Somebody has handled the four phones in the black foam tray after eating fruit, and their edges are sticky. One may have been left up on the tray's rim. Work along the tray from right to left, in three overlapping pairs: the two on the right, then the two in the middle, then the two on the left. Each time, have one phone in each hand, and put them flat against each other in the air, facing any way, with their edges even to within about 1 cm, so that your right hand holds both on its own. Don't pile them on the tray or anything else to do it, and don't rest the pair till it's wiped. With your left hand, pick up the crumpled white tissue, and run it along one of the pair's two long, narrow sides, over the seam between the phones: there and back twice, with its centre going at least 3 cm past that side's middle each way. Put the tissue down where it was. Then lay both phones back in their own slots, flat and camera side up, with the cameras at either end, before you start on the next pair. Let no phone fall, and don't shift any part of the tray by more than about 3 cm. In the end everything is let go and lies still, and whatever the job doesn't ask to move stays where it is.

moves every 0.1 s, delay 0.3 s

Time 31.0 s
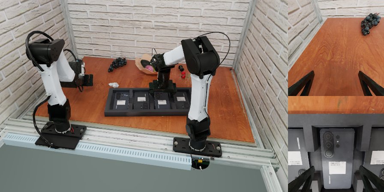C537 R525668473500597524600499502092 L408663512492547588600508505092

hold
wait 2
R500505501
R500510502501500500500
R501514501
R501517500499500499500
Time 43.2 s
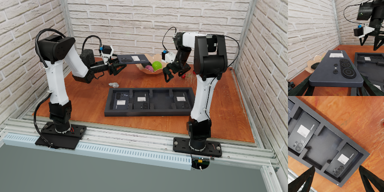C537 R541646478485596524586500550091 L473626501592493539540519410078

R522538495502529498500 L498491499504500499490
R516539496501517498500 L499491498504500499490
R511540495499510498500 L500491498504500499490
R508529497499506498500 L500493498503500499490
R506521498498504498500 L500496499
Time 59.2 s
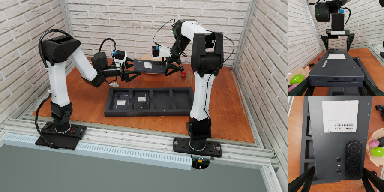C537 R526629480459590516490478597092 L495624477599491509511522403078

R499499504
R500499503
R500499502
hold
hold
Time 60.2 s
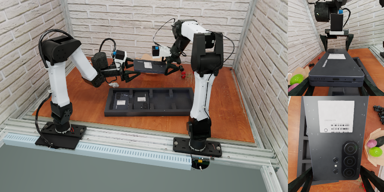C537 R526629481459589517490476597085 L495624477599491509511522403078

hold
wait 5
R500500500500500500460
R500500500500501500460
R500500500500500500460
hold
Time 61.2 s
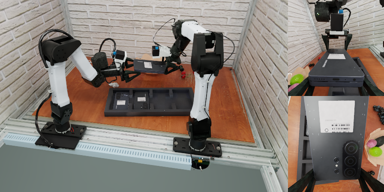C537 R526629481459589518490476597079 L495624477599491509511522403078

hold
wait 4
L500500500500500500514
L500500500500500500514
L500500500500500500513
R497499500 L499511499496500503500
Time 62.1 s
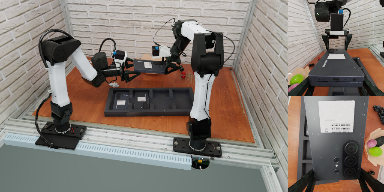C537 R526629481459589518490476597079 L495624477599491509511522403078

R496498500 L499517499493500505500
R496498500 L499518499493500505500
R496498500 L496518497493501505500
R496498500 L492516496494502504500
R496498500 L481511494497502503500
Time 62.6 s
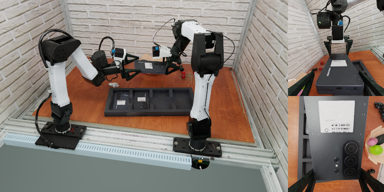C537 R527629481461590518491477597079 L495620477599486509512527405091

R496498500 L471507493499503502500
R497499500 L458504498500500501500
R498499501 L452501504501497500500
R498499507503500501490 L450511522496491503500
R497499512506500501490 L452520536491487506500
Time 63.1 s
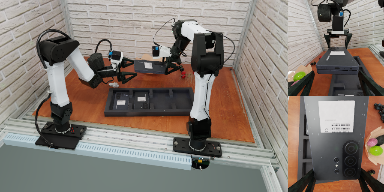C537 R527629481459590518490477597079 L487625477599491511513522403091

R491501531518499501490 L467533551485484512500
R485504549528498502490 L481543560481482518500
R479509554536497502490 L490548565479483525500
R477504557542496503490 L490557566477482531500
R476495552547497503490 L482568552471484538500
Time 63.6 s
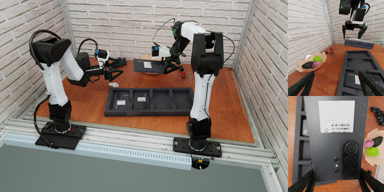C537 R524632485457587524489469594079 L469630494595500533532515407091

R477481551551498504490 L474576536466486544500
R478466545554500505490 L464571511463492547500
R480455541556501507490 L457565491462497548500
R483446531557502509490 L458553477465501542500
R486439522558503511490 L462543471469504535500
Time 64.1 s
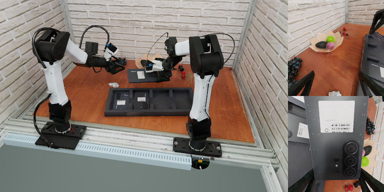C537 R514648493451574546482440578079 L466642518577544546547509412091

R490445510551504510490 L473543474477504523500
R494451500544504509490 L482544481484503514500
R499449506536506508490 L489536485489503508500
R503445515530508508490 L494525489492502504500
R505440524526509508490 L495516490494502502500
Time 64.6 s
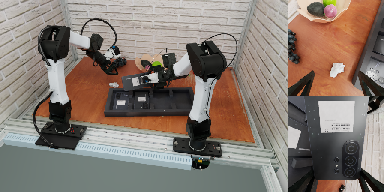C537 R507652490442550565481415549079 L455653515553579529545503411091

R506443524523510508490 L496513491494502501500
R507450521520509507490 L497513491494502501500
R507453520518509506490 L497513490494501501500
R507456518517509506490 L498511491495501501500
R506463515514508505490 L499508493496501500500
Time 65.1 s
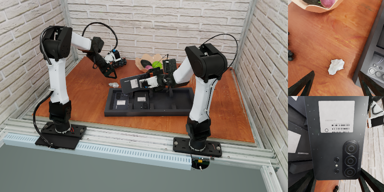C537 R506649489440541569483410539079 L454656515551582527544502410091

R504472513511506505490 L500504496
R501481509508503504490 L501502498
R500486506506501503490
R499490504504500502490 L502499500
R499494503 L502499500
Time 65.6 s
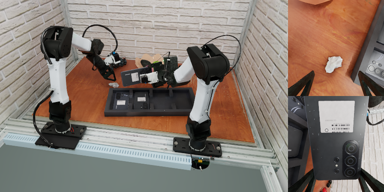C537 R508641493445531577488405530079 L453660513550584523543499410091

R499498502
hold
hold
hold
hold
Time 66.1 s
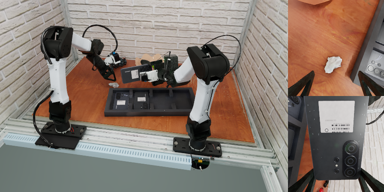C537 R508638494444527578490404526079 L454659513551583522543498410091

L502512501502514500486
L503524501503529500486
L502531507502528500492
L501526512502521499500
R499502500 L503515510503512499500
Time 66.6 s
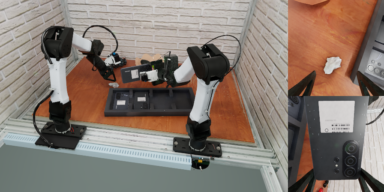C537 R507638494444527579490404526079 L454664512553583517534497406078

R500502499 L504508508504507498500
R500502499 L504507505503504498500
L503509504503503498500
L502507503
L502504501
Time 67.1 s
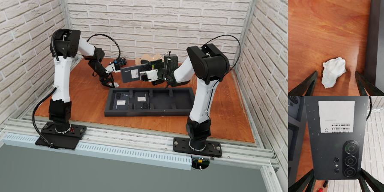C537 R507638494444527579490404526079 L454674514555583507518497402077

L501502500
L501502499
L501502498
L500502498
L500502498
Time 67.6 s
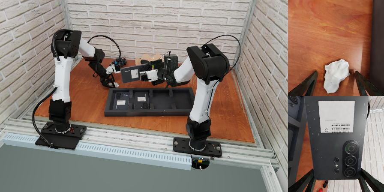C537 R507638494444527578490404526079 L454675516555583508516499401077

L500502498
L500502498
L500502498
L499502498
L499502498
L499502498
L499502499
L499502499
L499502499
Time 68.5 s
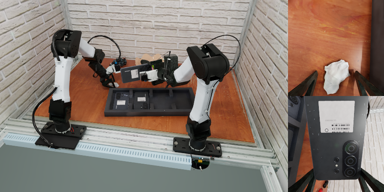C537 R507638494444527578490404526079 L454675515556582508516499401077

L499502499
L500502499
L500502499
L500502499
L499502499
L499502499
L500502499
L499501499
L499501499499500501460
L500501499499500501460
L499501498499500501460
L499501499499499501460
L499501499499499501460
L499501499499500501460
hold
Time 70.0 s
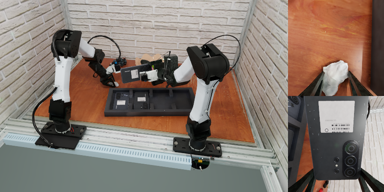C537 R507638494444527578490404526079 L455676516557582509516500401049

hold
L499499498
L499498497498500501490
L498489495497499502490
L498479492496499502490
L501459493497494498490
L505439495499489493490
L508417491502485488490
L512400488506483484490
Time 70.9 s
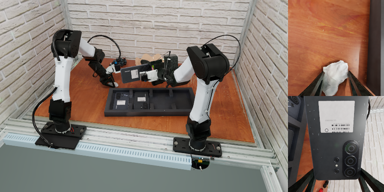C537 R507638494444527578490404526079 L454675513555583503517493402049

L514396477506483480490
L515400470504484478490
L514407461501485476490
L513412456500486475490
L511417449499487474490
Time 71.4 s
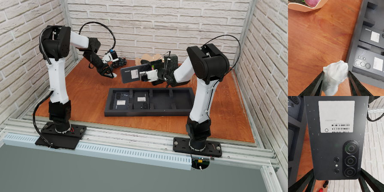C537 R507638494444527578490404526079 L454648505562577515536488408049

L510419445499489473490
L516429458503492476490
L523439473508494479490
L538460493509497485490
L547473509510499489490
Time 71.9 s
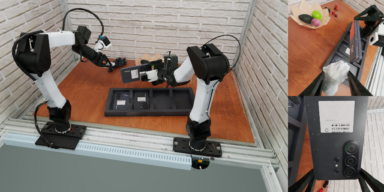C537 R507638494444527578490404526079 L456623485575561525548474417049

L553483517510501492490
L553489520509502494490
L537481519511501493490
L521469518514499492490
R496495500 L512458515516499490490
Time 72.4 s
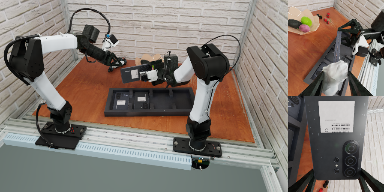C537 R507638494444527578490404526079 L473625481579558518544466417049

R495493501 L509457513516499490490
R496493501 L508458512515500491490
R498493502 L508459511515500491490
R499493503 L507462510514500491490
R499495502 L505471506512500493490
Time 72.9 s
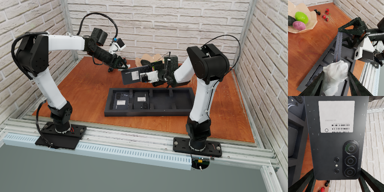C537 R508640493444529578489405528079 L477626483579559518545466418049

R499496502 L503481504508500495490
R500496502 L502491503504500498490
R500497502 L501498502
R500497502 L501500501
R500498502 L500502501
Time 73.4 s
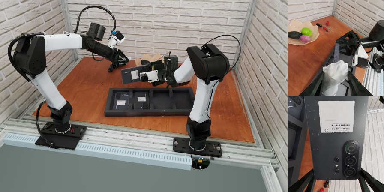C537 R507639493444528578490404527079 L478617485583550525543473414049

R500498502 L500502500
L500503500
L500503500
L500503500
L500503500
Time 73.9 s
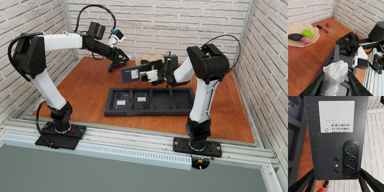C537 R507638494444527578490404526079 L479616485583550526543473413049

L500503500
L500503500
L500502500
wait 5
L500504498
L500507498501500500490
L500507498
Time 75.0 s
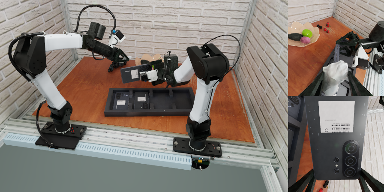C537 R507638494444527578490404526079 L479617486583550525543473414049

L500510497
L500512496
L500512496
L500511496
L500510497
L499509497
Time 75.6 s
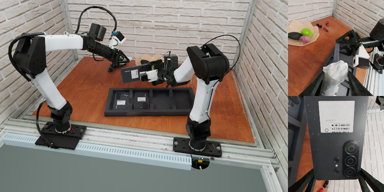C537 R507638494444527578490404526079 L479619485582551525543473414049

L499509497
L499508496
L500508496
L500508496
L500508496
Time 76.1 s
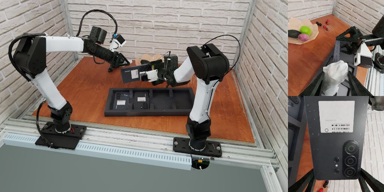C537 R507638494444527578490404526079 L479623484582551525543473414049

L499508495
L499509494
R500497499 L499511493
R500497499 L499513492
R499496499 L500500500
